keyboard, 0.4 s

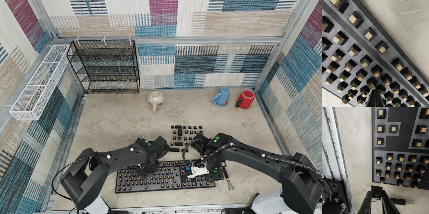R 197 824 264, 1 99 -17, -6 17 98, 15. L -71 870 298, -1 100 -3, 66 3 75, 0. Camera 899, -1 78 63, 100 2 0

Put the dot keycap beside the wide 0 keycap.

R> a14 r4 w47 e2 x15
